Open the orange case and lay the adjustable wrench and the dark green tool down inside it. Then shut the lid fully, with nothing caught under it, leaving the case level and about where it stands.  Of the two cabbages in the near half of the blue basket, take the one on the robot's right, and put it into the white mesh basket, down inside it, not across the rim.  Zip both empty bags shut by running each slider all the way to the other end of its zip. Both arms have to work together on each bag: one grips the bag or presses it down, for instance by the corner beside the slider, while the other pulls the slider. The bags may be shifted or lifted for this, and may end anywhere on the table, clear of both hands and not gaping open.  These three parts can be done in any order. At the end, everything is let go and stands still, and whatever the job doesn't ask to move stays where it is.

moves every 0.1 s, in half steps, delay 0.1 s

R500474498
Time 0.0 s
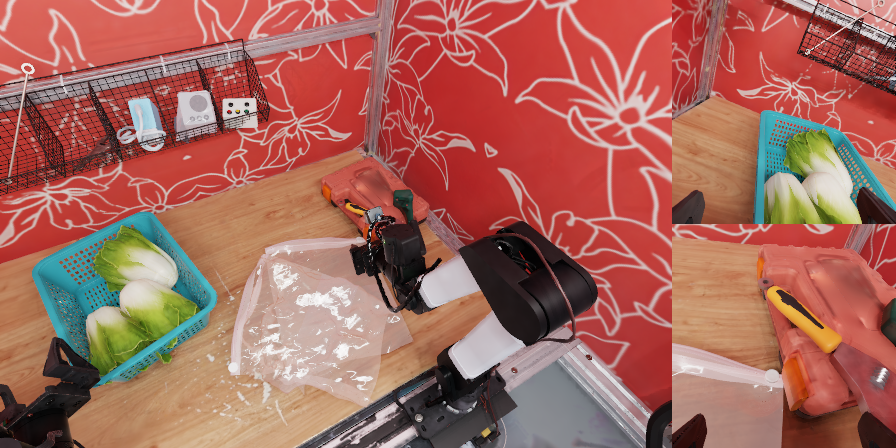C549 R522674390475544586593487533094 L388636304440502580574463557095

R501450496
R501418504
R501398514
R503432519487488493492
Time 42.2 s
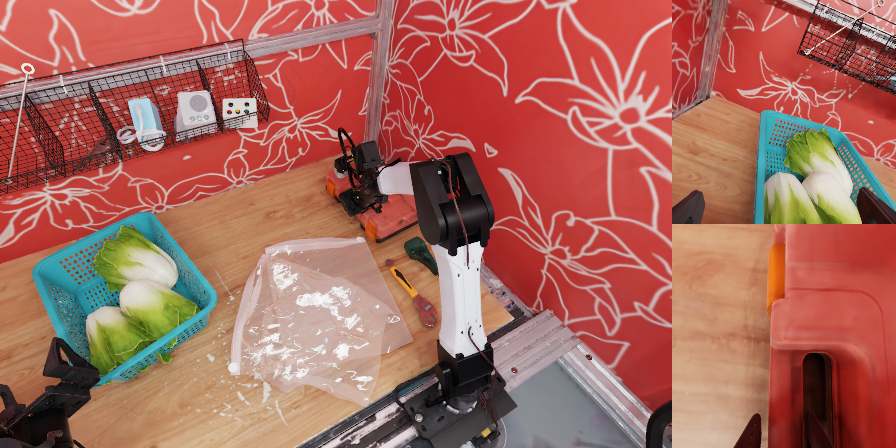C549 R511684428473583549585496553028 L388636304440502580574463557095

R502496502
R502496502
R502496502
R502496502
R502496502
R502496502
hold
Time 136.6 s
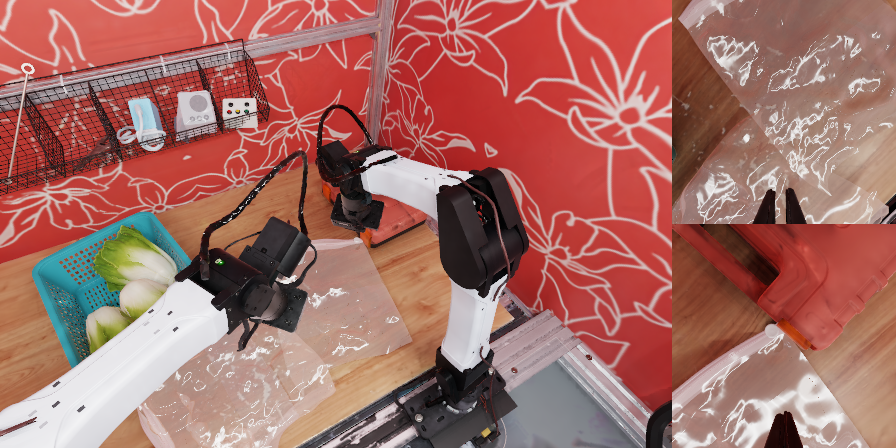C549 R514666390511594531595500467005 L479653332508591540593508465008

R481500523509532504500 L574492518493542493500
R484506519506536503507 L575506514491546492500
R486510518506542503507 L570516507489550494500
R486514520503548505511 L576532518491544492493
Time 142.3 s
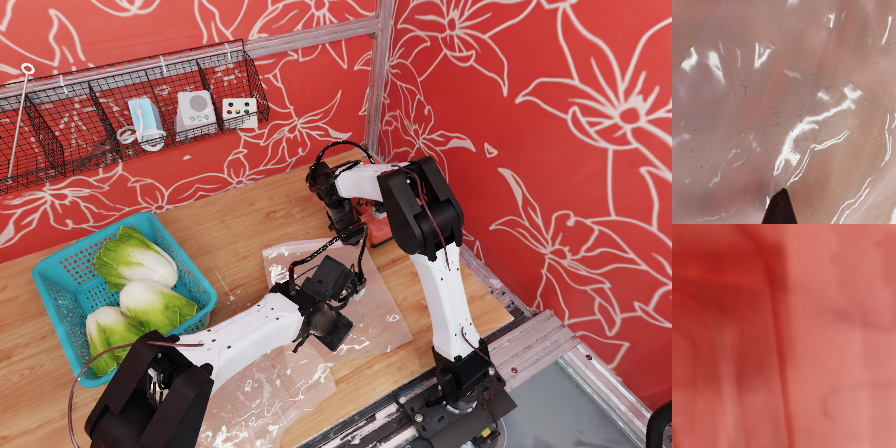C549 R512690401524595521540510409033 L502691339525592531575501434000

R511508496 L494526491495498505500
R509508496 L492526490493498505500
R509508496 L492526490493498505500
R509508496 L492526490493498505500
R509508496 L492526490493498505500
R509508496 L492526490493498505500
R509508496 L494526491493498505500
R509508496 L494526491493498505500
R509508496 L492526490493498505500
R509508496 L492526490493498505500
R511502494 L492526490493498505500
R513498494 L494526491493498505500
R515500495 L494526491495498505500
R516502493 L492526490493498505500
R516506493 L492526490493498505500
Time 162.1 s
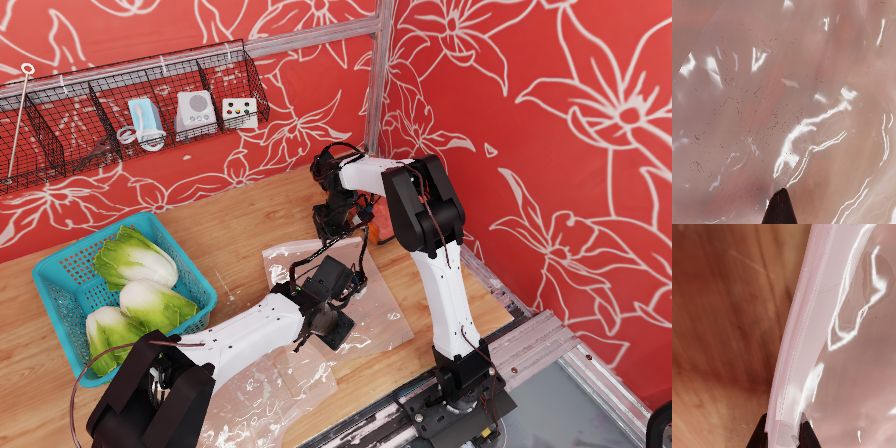C549 R493688395478597499542508410016 L503691340527591532575501434000

R499496496500498500495 L486526485490498508500
R499496496500498500495 L485526485490498508500
R480494488500498500507 L485526485490498508500
R459490480 L486526485491498506500
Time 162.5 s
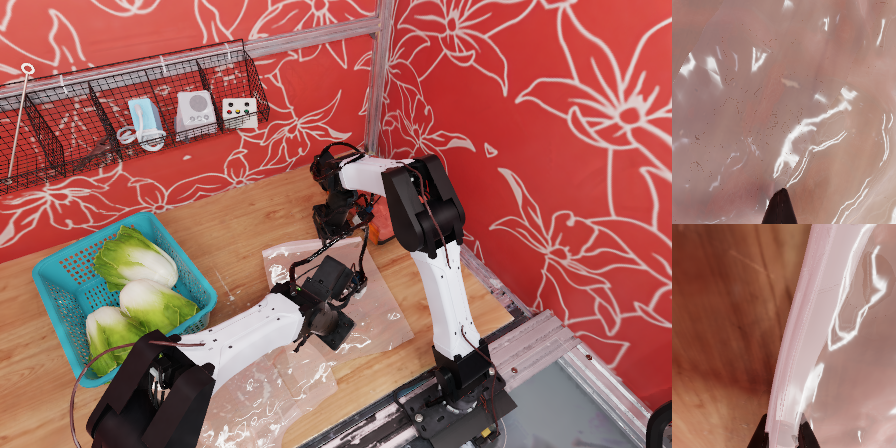C549 R493688395478598499542508410016 L503691340527591532575501434000

R442486475 L486526485491498506500
R422482469 L485526485490498508500
R411480463 L485526485490498508500
R409480463 L485526485490498508500
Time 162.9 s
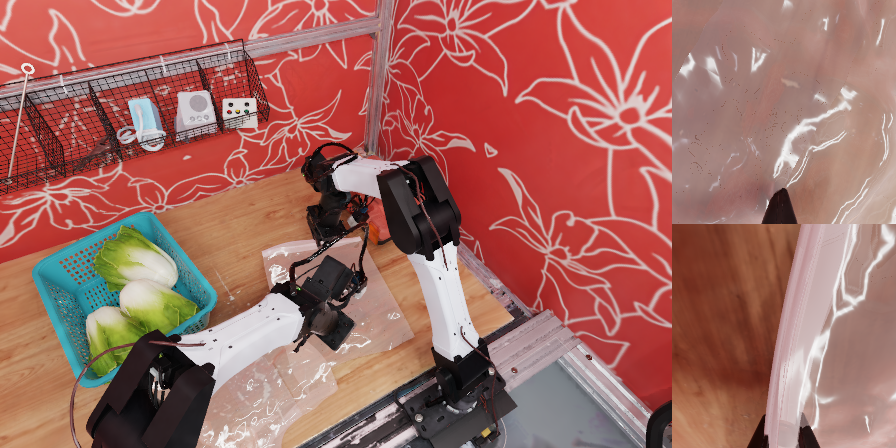C549 R487687393480598501541509409016 L503691340527591531575501434000

R412480461 L485526485491498506500
R414478461 L485526485491498506500
R416476462 L485526485492498509500
R416472462 L485526485492498509500
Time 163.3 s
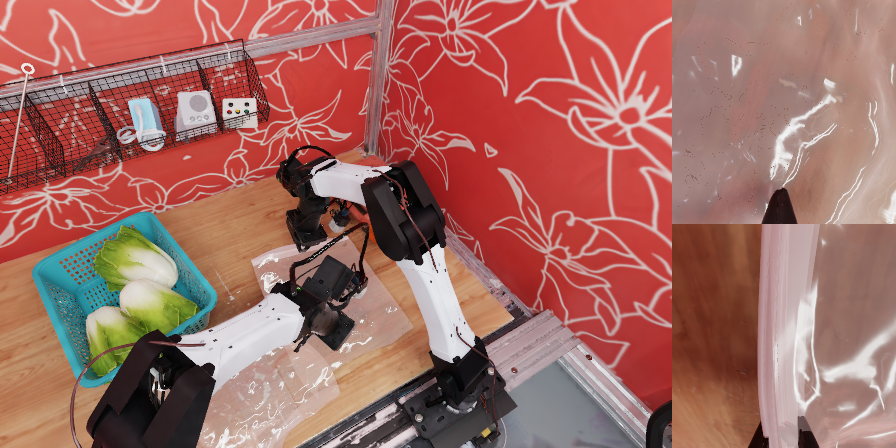C549 R476686388480598500544509410015 L503691340527591531575501434000

R417472464497502506500 L485526485492498509500
R420472469499502506500 L484526487492498509500
R429476475499502508500 L484526487492498509500
R437476480500502508500 L485526485490498508500
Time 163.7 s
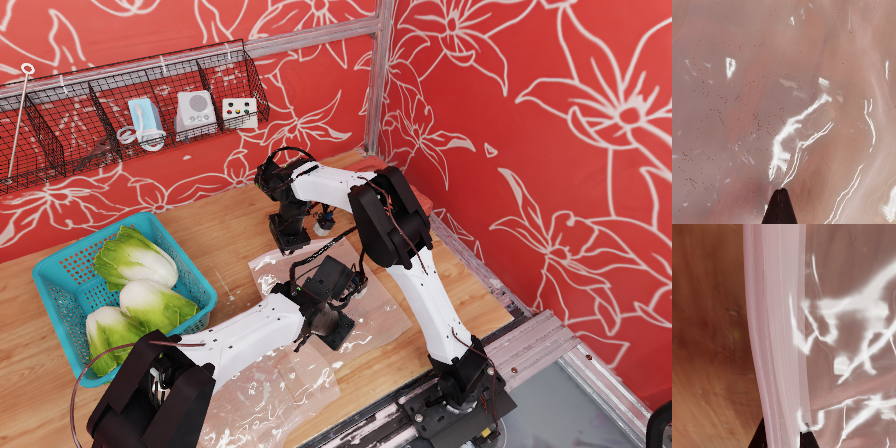C549 R468684384482598499544507411015 L503691340527591531575501434000

R442478485500502508500 L485526485490498508500
R443480487500502508500 L485526485492498509500
R449480490500502510500 L485526485490498508500
R450482493502502511500 L485526485490498508500
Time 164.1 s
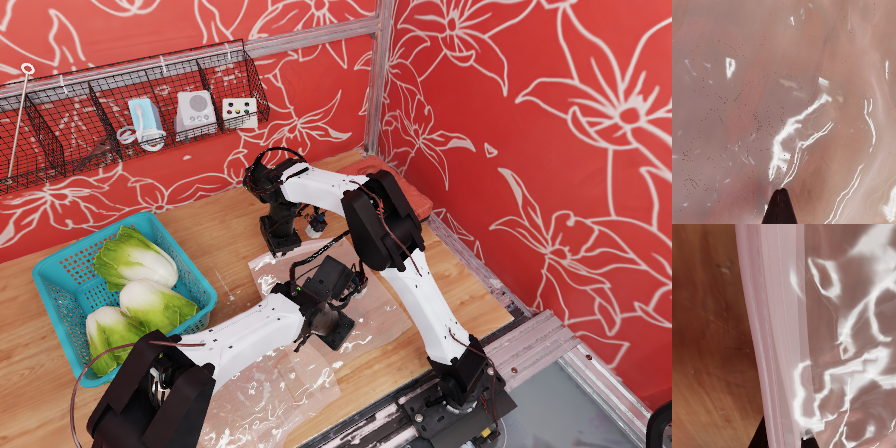C549 R464683382483598497544505410015 L503691340527591531575501434000

R450482493504502511500 L485526485490498508500
R449482492504502511500 L485526485490498508500
R447482492504502511500 L485526485490498508500
R448482494504502511500 L485526485490498508500
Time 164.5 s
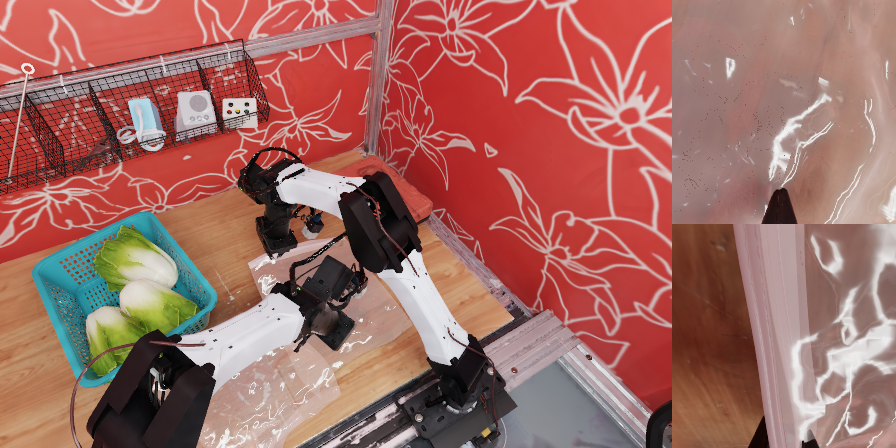C549 R462683381483598497544505410015 L503691340527591531575501434000

R454484497504502511500 L485526485490498508500
R459484500504502511500 L485526485492498509500
R463484501504502511500 L485526485492498509500
R463486501504502511500 L485526485490498508500
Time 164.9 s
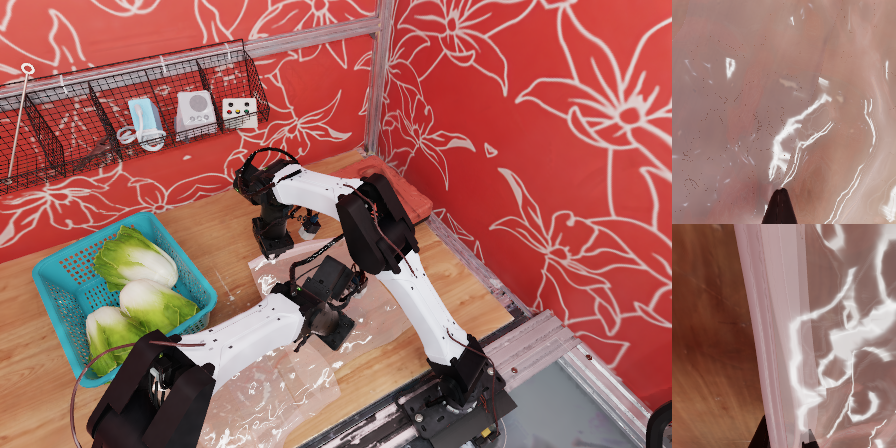C549 R461682380483599497544505410015 L503691340527591531575501434000

R465486504504502511500 L485526485490498508500
R473488505502500511500 L485526485492498509500
R478490508502500509500 L485526485492498509500
R484490509502500509500 L485526485490498508500
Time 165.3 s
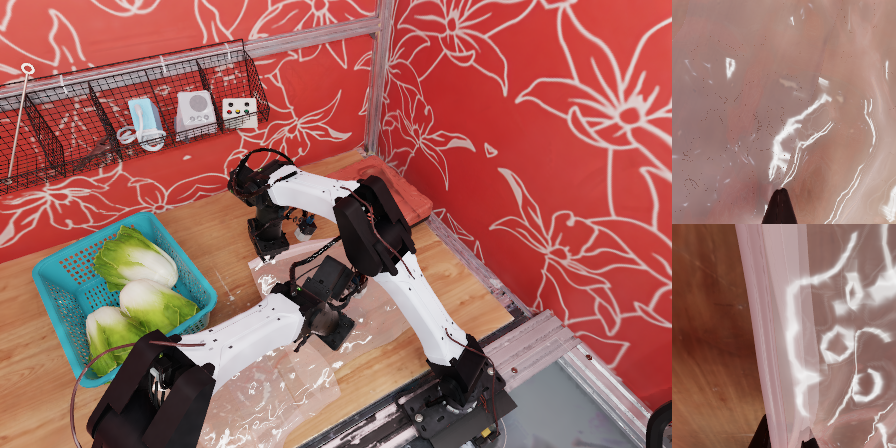C549 R458682378482598497543505410015 L503691340527591532575501434000

R488492512504500509500 L485526485490498508500
R490492510505500507500 L485526485491498506500
R492492511505500505500 L485526485490498508500
R494494511505500505500 L485526485490498508500
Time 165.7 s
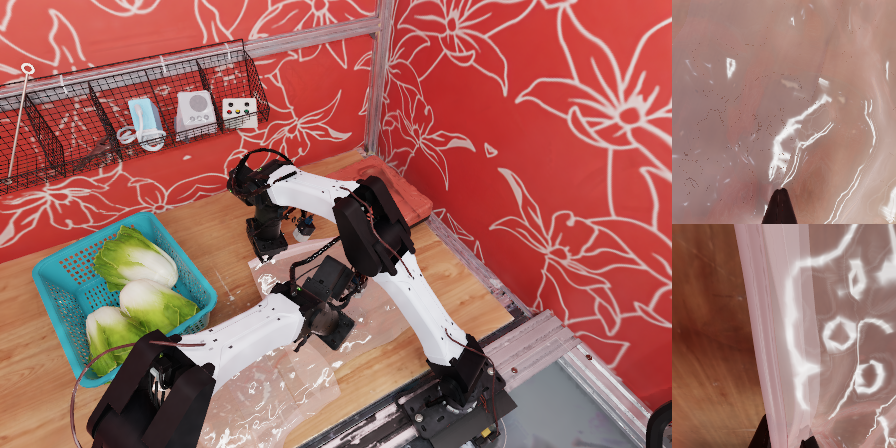C549 R457682378481598496543505410015 L503691340527591532575501434000

R496494511506500503500 L485526485490498508500
R496494511506500503500 L485526483490498508500
R498494510 L485526483491498506500
R499496508 L485526483489498506500
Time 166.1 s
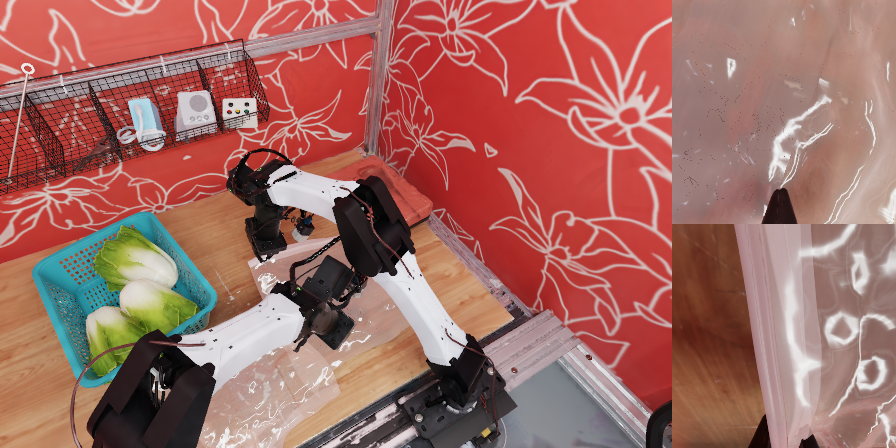C549 R456681379479598496543506410015 L502691340526591533575502434000

R501496506 L485526481489500506500
R501496504 L486526479489500506500
R504496503 L488526479489500506500
R504496503 L488526477489500506500
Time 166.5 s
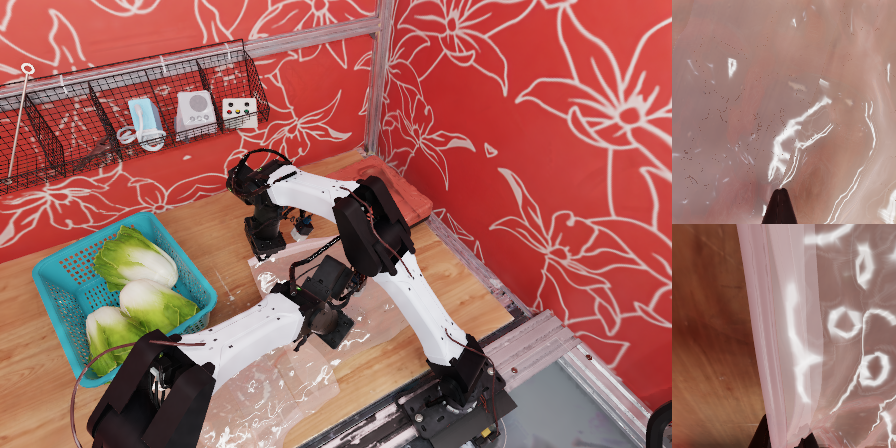C549 R456681379478597497543507410015 L502691341526591533576503434000

R504496503 L488526477489500506500
R504498501 L488526477489500506500
R504496501 L488526477489500506500
R504498501 L488526477489500506500
R504498501 L488526477489500506500
R504498501 L488526477489500506500
R504498501 L488526477489500506500
R494496497 L488526477489500506500
R485494491 L488526477489500506500
R487494493 L488526477489500506500
R479492490 L488526477487500506500
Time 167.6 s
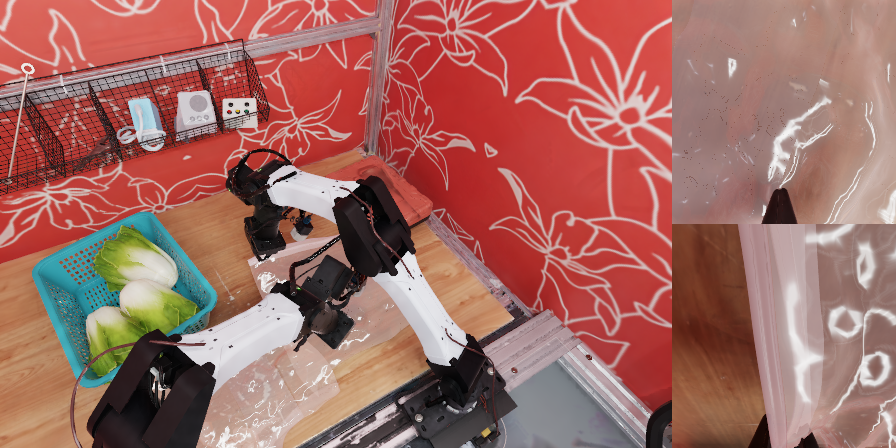C549 R455681379478598498543508410015 L502691341526591533576503435000

R478492488 L488526477487500506500
R474492487 L488526477487500506500
R474496485 L488526475487500506500
R477500483494500499500 L488526475487500506500
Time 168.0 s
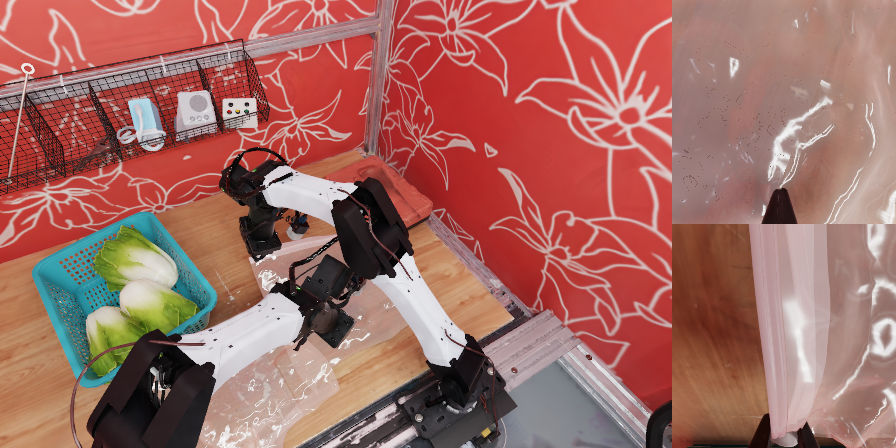C549 R453680378478598501543510410015 L502691342526590534576503435000

R477500481492502500500 L489526473487500506500
R475500481492502500500 L489526473487500506500
R477500481491502502500 L489526473487500506500
R479500482491502502500 L489526471487502506500
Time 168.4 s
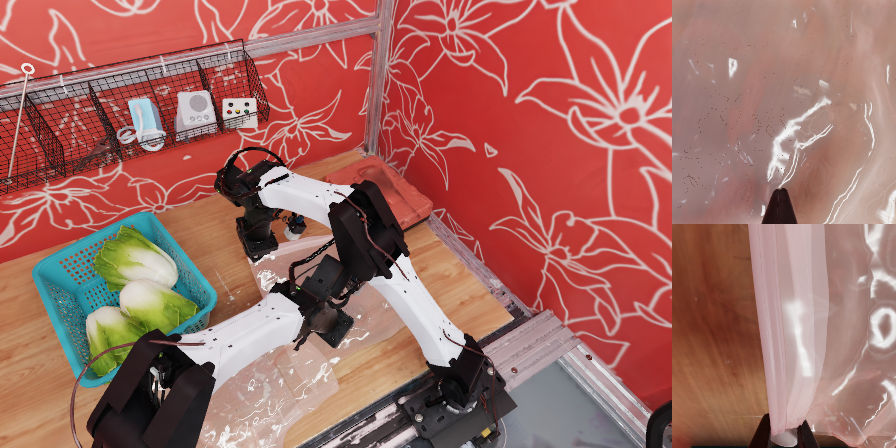C549 R452680378480598501544510411015 L502691342525590535576504435000

R481498484491502504500 L489526471485502505500
R481498484491502504500 L489526470485502505500
R481498484491502504500 L489528470485502505500
R481498484491502504500 L491526472485502505500
R485498485493502505500 L491526472485502505500
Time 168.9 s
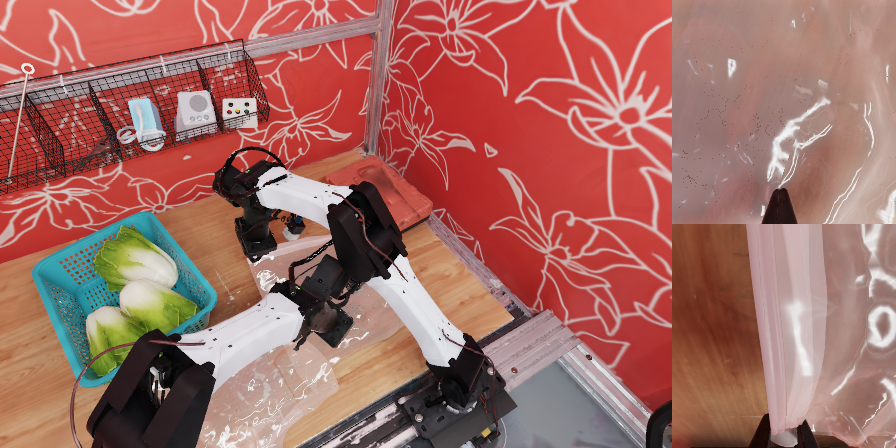C549 R451680378481598501544509410015 L502691342525590535576504435000

R486498487493502505500 L491526472485502505500
R488498488493502505500 L493526472487502506500
R490498488493500505500 L493526472487502506500
R490498488495500505500 L495526473487502504500
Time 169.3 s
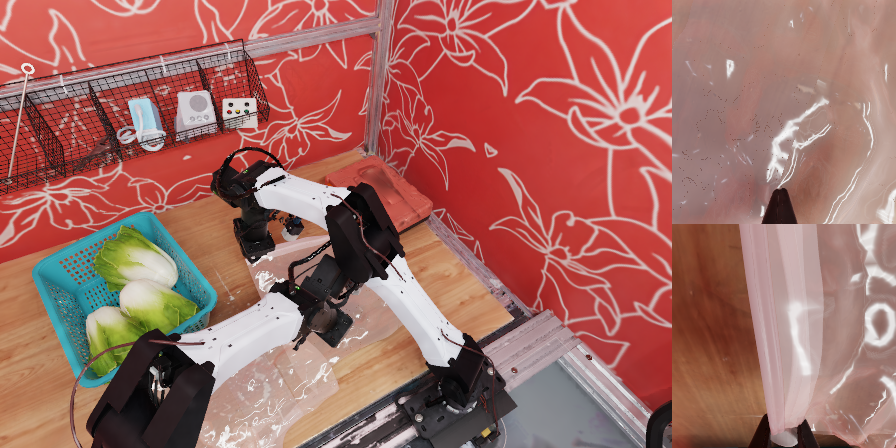C549 R451680378481598500543509410015 L501691342525590535576504435000

R492498490 L495526471485502503500
R494498491 L493526470485502505500
R494498491 L493526470485502505500
R495498493 L493526470485502505500
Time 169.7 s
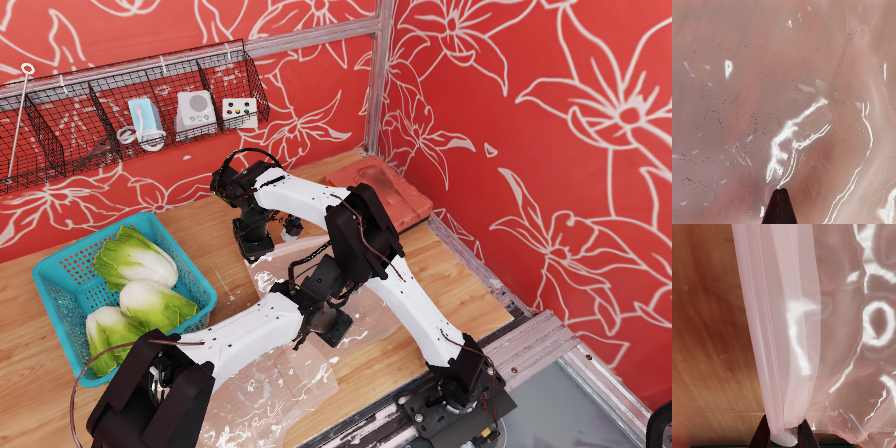C549 R450680377480598499542508410015 L501691342525591535576504435000

R499498496 L495526471485502503500
L495526471485502503500
L495526471485502503500
L495526471485502503500
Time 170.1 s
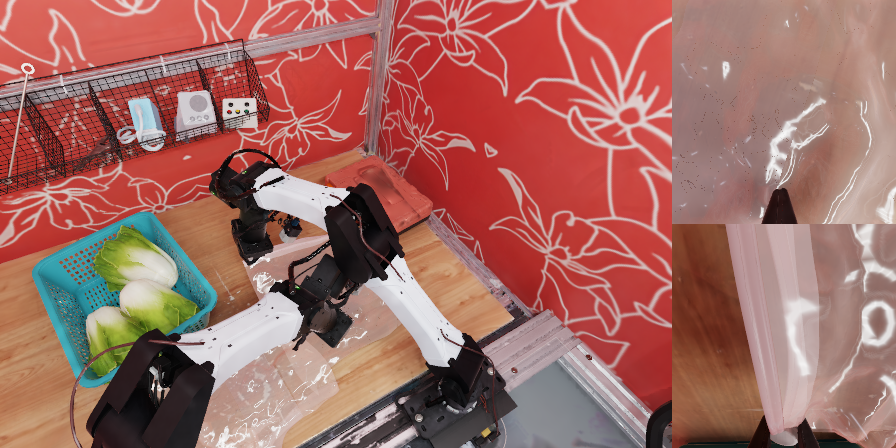C549 R449680376479598498543508410016 L501691342524591534576504435000

L495526471485502503500
R504498503 L495526471485502503500
R506498503 L495526471487502504500
R506498503 L495526471487502504500
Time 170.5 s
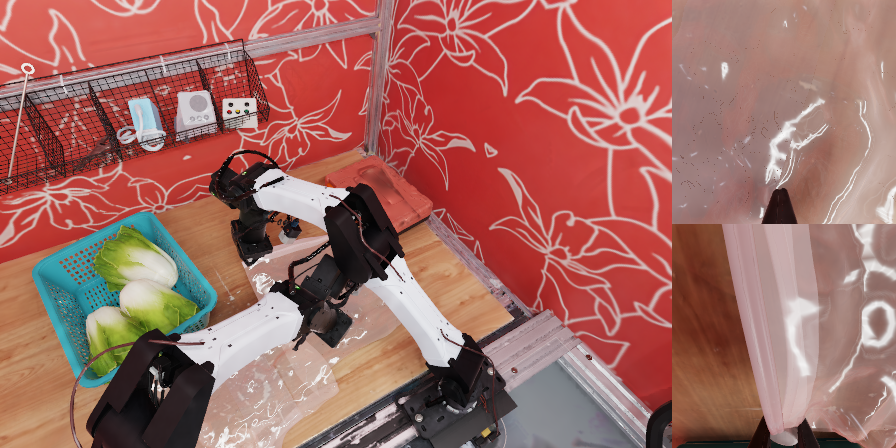C549 R449680376478598498543507410016 L501691342524591534576504435000

R506498503502500498520 L495526471487502504500
R506496503502500498520 L495526471487502504500
R513498505503498494512 L495526471485502503500
R530504502503498486500 L495526471485502503500
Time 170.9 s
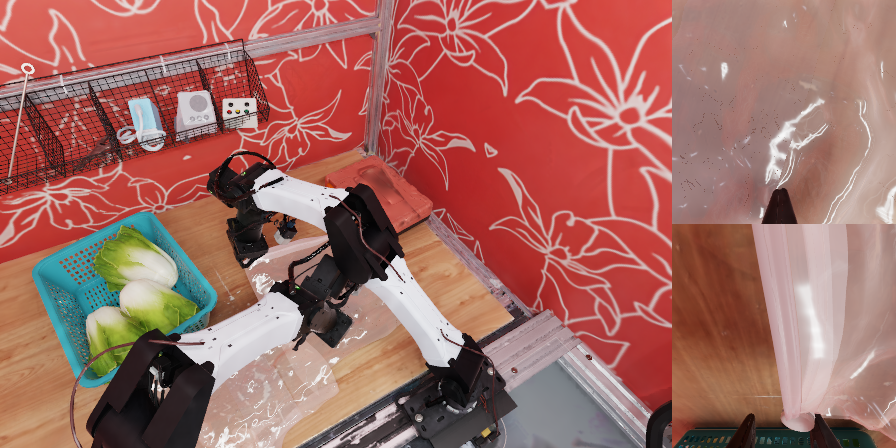C549 R445679376472596498542511410035 L501691342524591534576504435000

R532508502501498484500 L495526471487502504500
R530508502501498486500 L495526471487502504500
R531484506500498488500 L495526471485502503500
R527458507501498492500 L495526471485502503500
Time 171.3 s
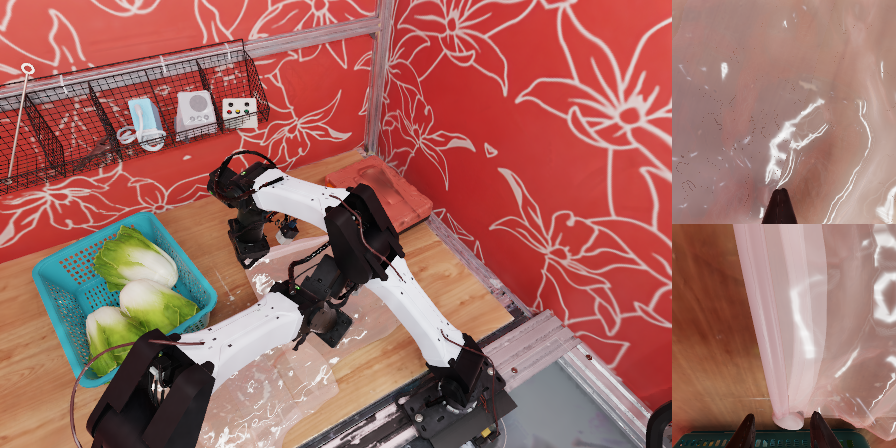C549 R448678375477597497543508410035 L501691342524591534576504435000

R536434513503496494500 L495526471487502504500
R552426518505494493500 L495526471487502504500
R550446515503496493500 L495526471487502504500
R566462518506492489500 L495526471487502504500
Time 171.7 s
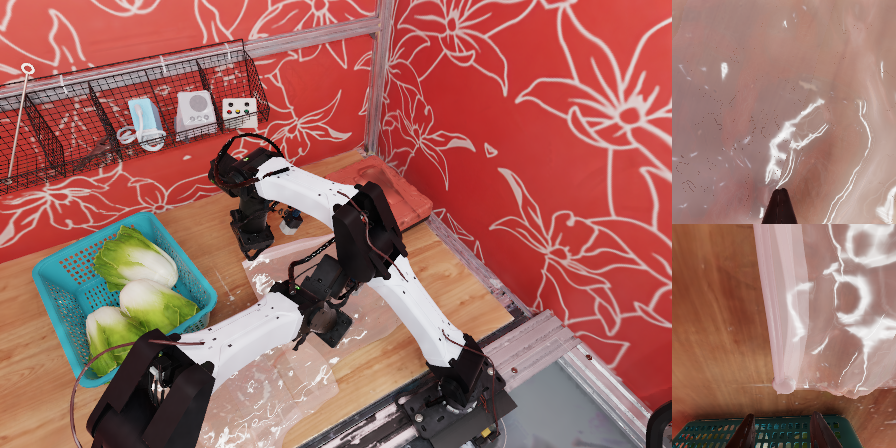C549 R453668377478598499545509411035 L501691342524591534576504435000

R576478518507486485500 L495526471485502503500
R590486519508482481500 L495526471487502504500
R600488523510480479500 L495526471487502504500
R601490525510478479500 L495526471487502504500
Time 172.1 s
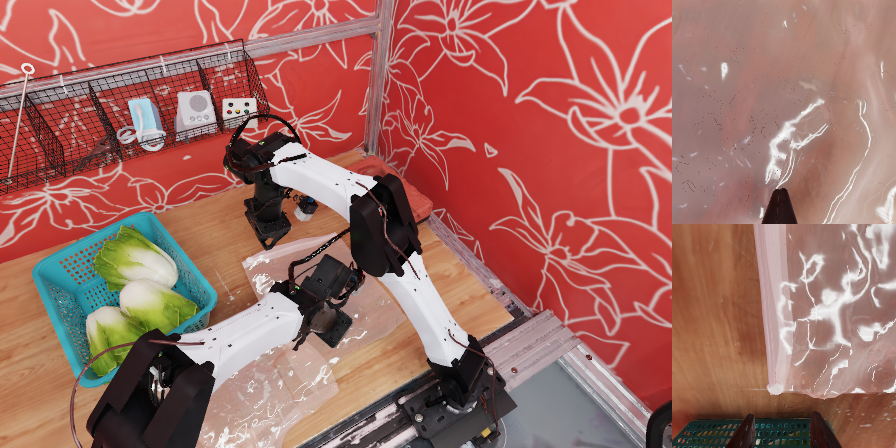C549 R464664379484599501551509414035 L501691342524591534576504435000

R600488523512478480500 L495526471485502503500
R568494519509482485500 L495526471485502503500
R568496519509482483500 L495526471487502504500
R574496520509480483500 L495526471487502504500
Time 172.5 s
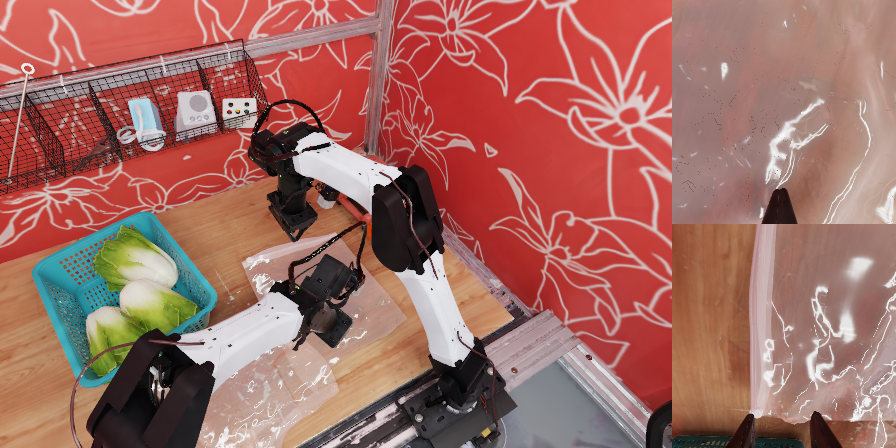C549 R476661382490599505558510419035 L501691342524591534576504435000

R592496521510478479500 L495526471487502504500
R571496521509484485500 L495526471487502504500
R571490525511484486500 L493508470485502503500
R573492524509480483500 L491490470487502504500
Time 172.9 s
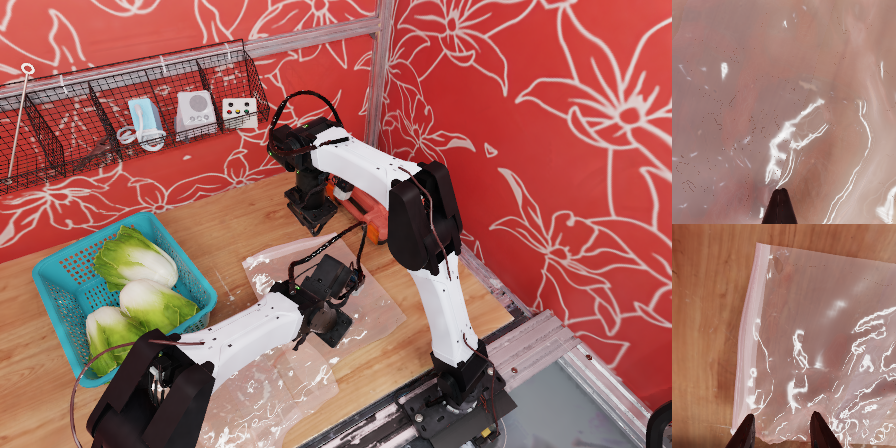C549 R488659384497600509565509425035 L501691342524591534576504435000

R587494524510478481500 L491472470487502504500
R567496523509484485500 L493472470487502502500
R569494523509484483500 L491450472487502502500
R571494523511480484500 L490426476492502500500
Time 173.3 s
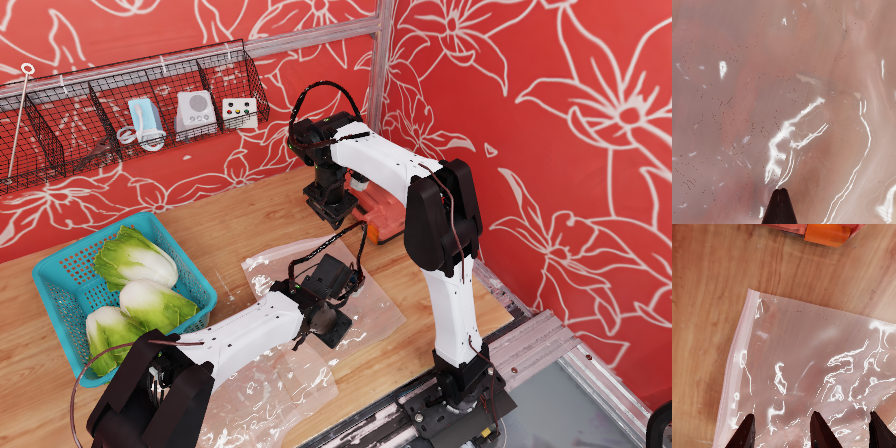C549 R499656386502599513571507430035 L500691340523592531576503435000

R585494524512478482500 L490404480494502501500
R569496525509484485500 L494404489
R568490529511484484500 L494382497508498491500
R570492529511480484500 L493362503512496488500
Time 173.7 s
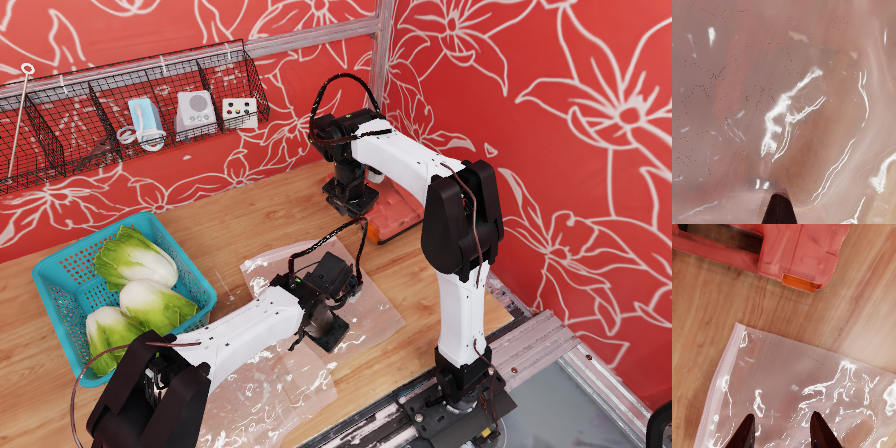C549 R512654389508598518578505437035 L497690334517596522576501435000

R580494527512478482500 L491344504517494487500
R563496524509486485500 L498354512519494485500
R549494523508486487500 L486352512521486484500
R536500523508486489500 L470352507521478484500
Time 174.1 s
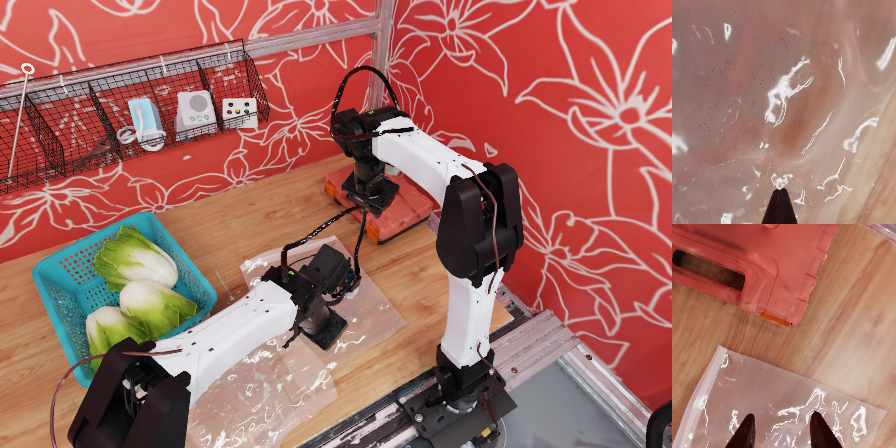C549 R521651390512597521581502442035 L496681333518596523576501435000

R543502520506486489500 L455344502523470484500
R535502519506492491500 L463364503521474486500
R525502519505494493500 L473390505518480489500
R511506516505496495500 L465398504518478491500
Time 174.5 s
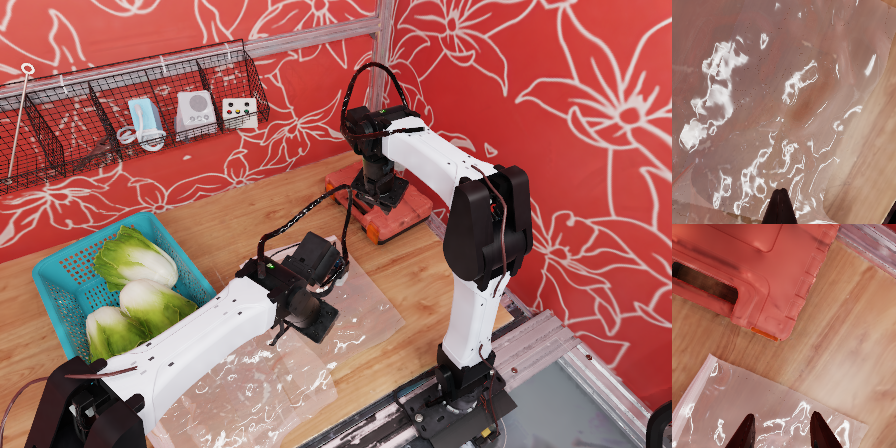C549 R526650391514596524584501447035 L492669333520594529582500443000

R506510513 L450390497518472491500
R506510511 L436366494522466490500
R506508511 L445368500523472488500
R506506511 L438374503523466488514
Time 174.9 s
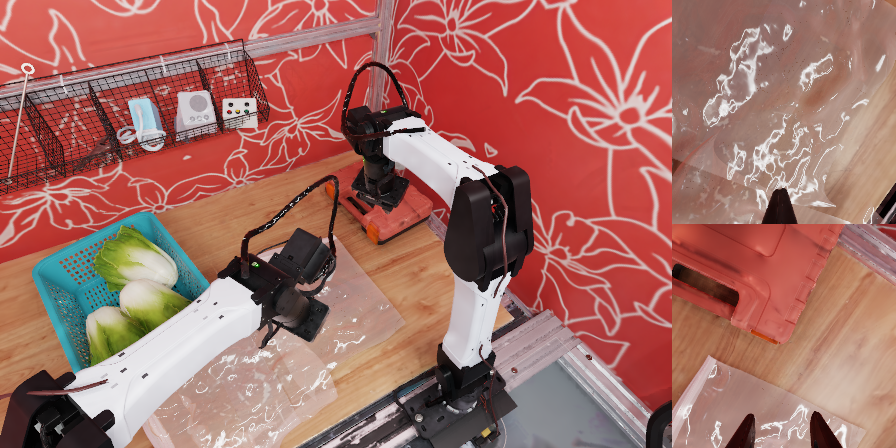C549 R526651392515596525585500448035 L485660331516593534589501454001

R504506509 L426392502520462490507
R505504507 L433410502518466493500
R503504505 L424412506516460493504
R502504502 L417414511516454493508
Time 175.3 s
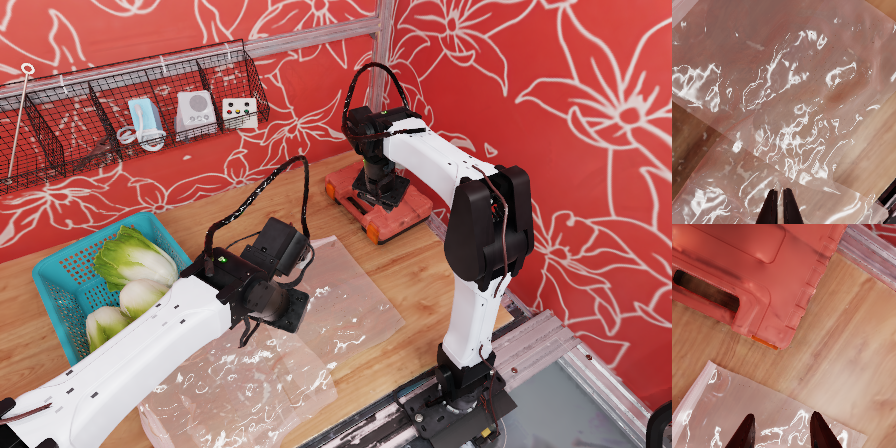C549 R527651393516595526585500447035 L478656332512592537594501466008

L402420514516446493515
R498504500 L393422517518442493511
R498504500 L419426511518456493506
R498504500 L421430510518456493510
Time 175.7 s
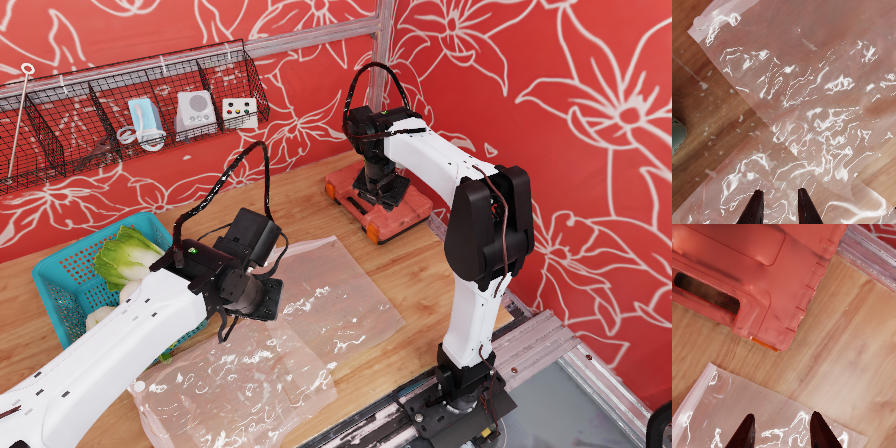C549 R527651393516595526585501447035 L464654335502592538600502490023

R498504500 L417432511517454495510
R498504500 L427434509517462495506
L417432511517458495510
L415430510517454495510
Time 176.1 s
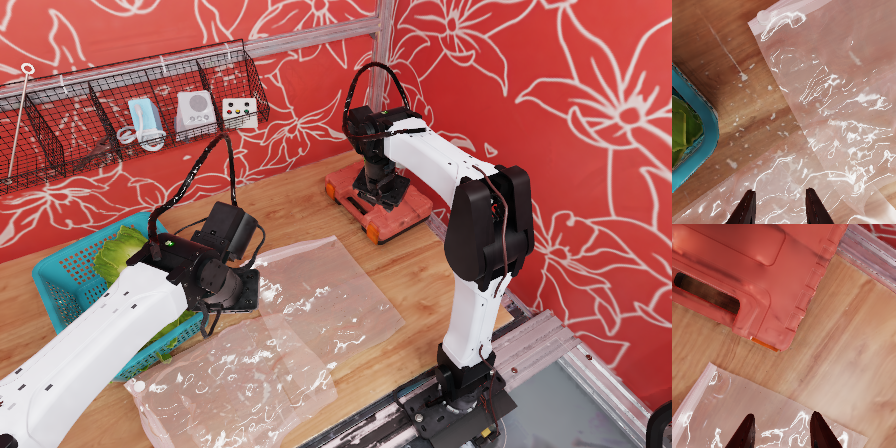C549 R527651393516595526585501447035 L454654337496593537600501508036

L427430509517462495506
L421428512519458497511
L418426515519454497510
L432424516521462498506
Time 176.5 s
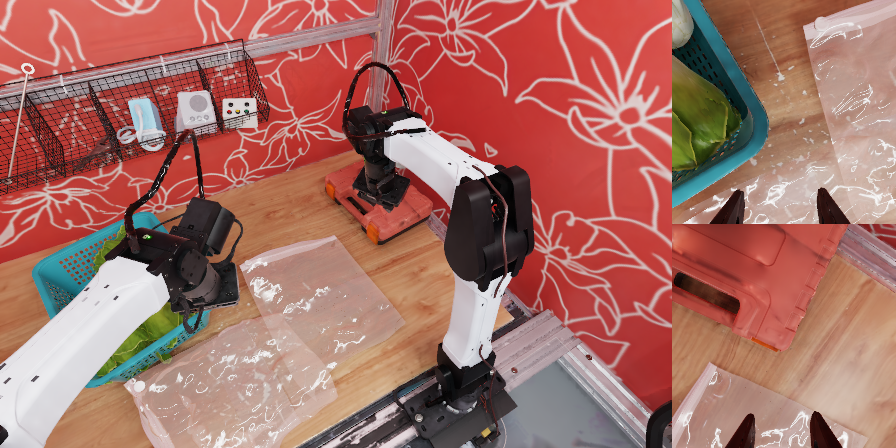C549 R527651393516595526585500447035 L442653339488593535595501530051

L421428518518458499510
L415438517516454499510
L428444515514462501506
L420448515514458501511
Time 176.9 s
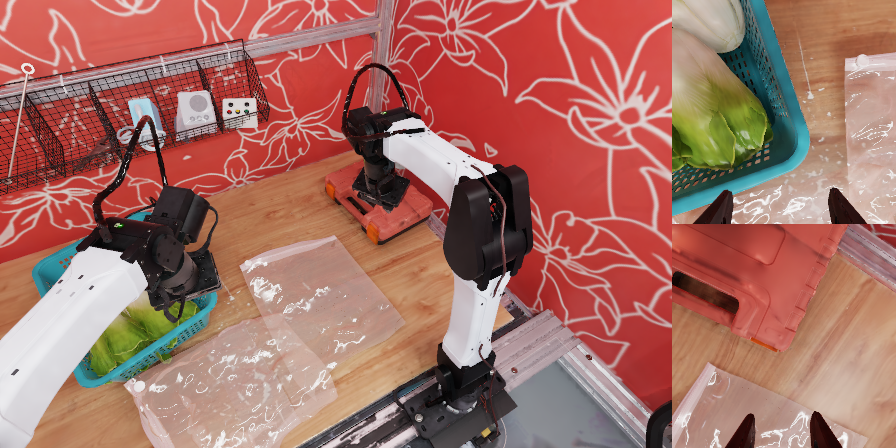C549 R527652393516595526585500447035 L431650342482592534588500548062

L418450515512456502510
L430448513514462501506
L420450514514456503510
L417452511512452502510
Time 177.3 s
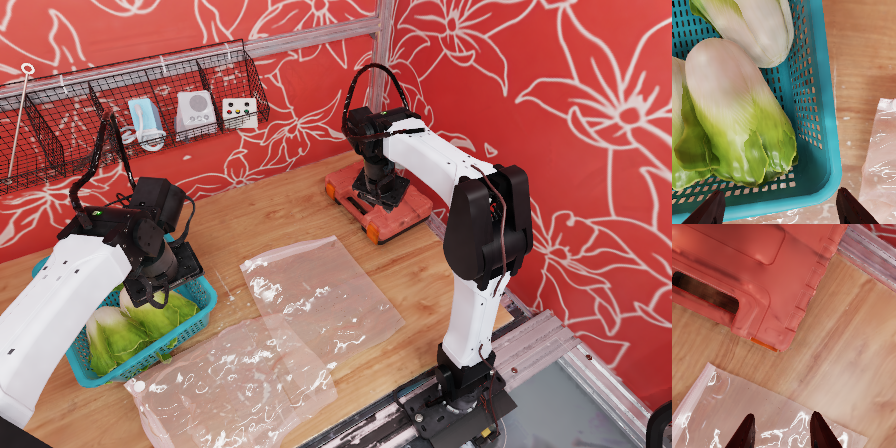C549 R527652393516595526585500447035 L422650344477593530579500561074

L408466522510452502511
L406482523507456503506
L423500520505470505500
L445504520505482505500
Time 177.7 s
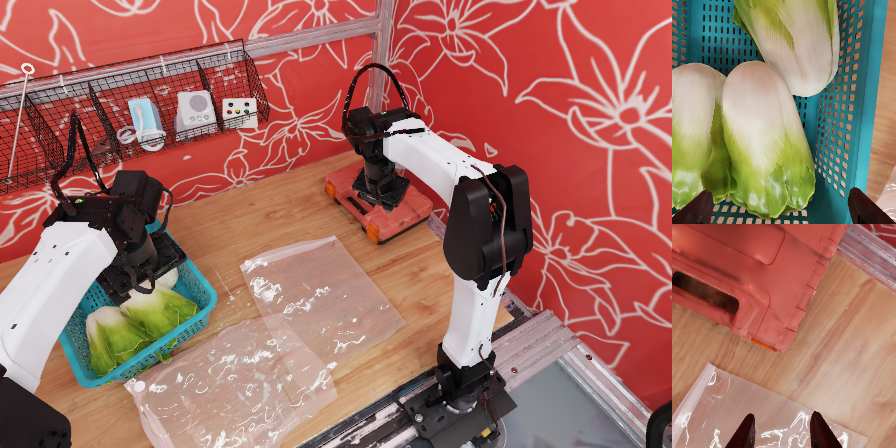C549 R527652393516595526585500447035 L410655347472594522565502576084

L459496523507492505500
L467486524511494504500
L469480525513496505500
L473474525515498505500
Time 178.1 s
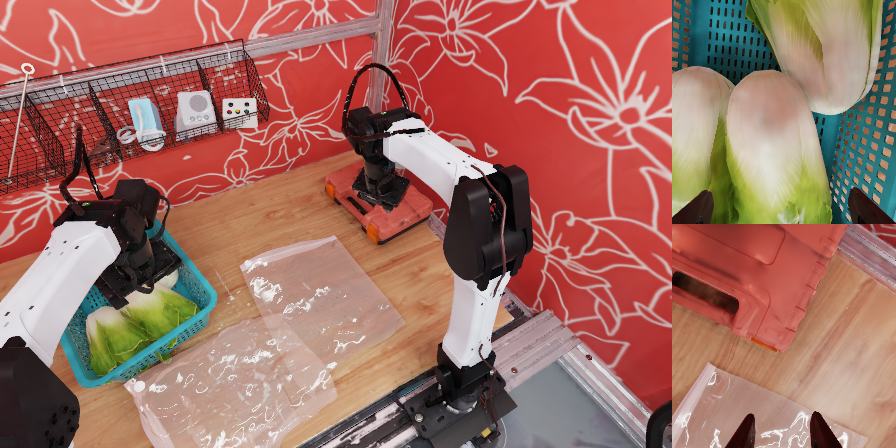C549 R527652393516595526585500447035 L406662349471594517562505578084

L476472522513498505500
L478474520511500504500
L478474518511500504500
L478470518511500504500
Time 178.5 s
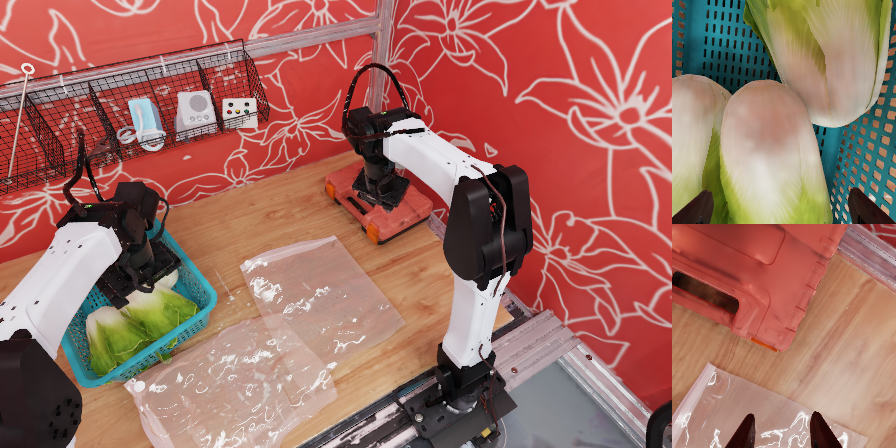C549 R527652393516595526585500447035 L404665350471594516562505578084

L480468519513500505500
L481468517511500504500
L483464517513500505500
L483460513511500504500
